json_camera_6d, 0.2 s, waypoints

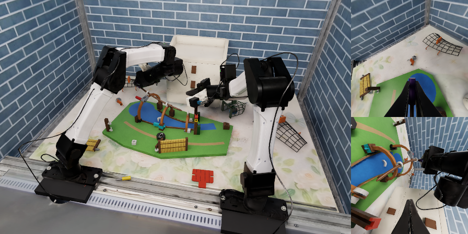R 58 -100 1012, -84 -2 54, -23 -89 -39, 0. L -168 -151 1074, -68 20 71, 64 -30 71, 12. Camera 704, 0 -79 -62
{"right": {"position": [0.058, -0.100, 1.012], "rotation": [-0.494, 0.451, -0.744, -0.227, -0.892, -0.390], "gripper": 0.000}, "left": {"position": [-0.168, -0.151, 1.074], "rotation": [-0.348, -0.934, -0.075, 0.644, -0.297, 0.705], "gripper": 0.012}}

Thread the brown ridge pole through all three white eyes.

{"right": {"position": [0.058, -0.100, 1.012], "rotation": [-0.494, 0.452, -0.743, -0.228, -0.892, -0.391], "gripper": 0.000}, "left": {"position": [-0.159, -0.139, 1.070], "rotation": [-0.391, -0.918, -0.061, 0.640, -0.319, 0.699], "gripper": 0.000}}
